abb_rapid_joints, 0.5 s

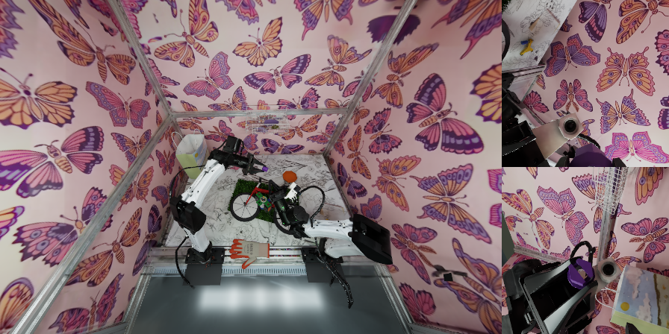R joints 63 77 28 71 38 65, 257 -37 311, 89 36 29, 33 -7 -94, 33. L joints -26 102 108 -55 55 -82, 323 0 345, -1 -91 -42, 57 -34 74, 27. Camera -116 49 883, 64 1 -77, 0 -100 -2
T_ROB_R: MoveAbsJ [63.1,77.2,27.8,70.8,38.4,65.2], vmax, fine, tool0;
T_ROB_R: g_MoveTo 33.4;
T_ROB_L: MoveAbsJ [-25.9,102.2,108.0,-54.7,55.3,-82.3], vmax, fine, tool0;
T_ROB_L: g_MoveTo 26.9;

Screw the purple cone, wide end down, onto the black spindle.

T_ROB_R: MoveAbsJ [56.7,85.1,34.4,76.9,30.3,62.1], vmax, fine, tool0;
T_ROB_R: g_MoveTo 34.2;
T_ROB_L: g_MoveTo 0.0;
